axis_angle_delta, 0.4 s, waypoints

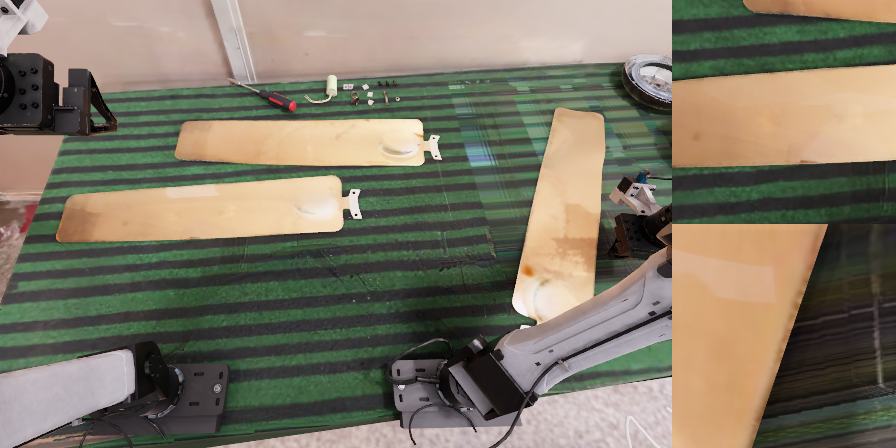R 208 -558 46, 0 0 -100, -16 -99 0, 0. L 276 272 309, 43 0 -90, 0 -100 0, 95. Camera -5 -33 587, 46 -2 -89, -2 -100 1

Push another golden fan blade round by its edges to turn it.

right position: -0.9 -0.1 -1.3; rotation: 0.31 0.44 0.84 0.5
left position: 0.0 0.0 0.0
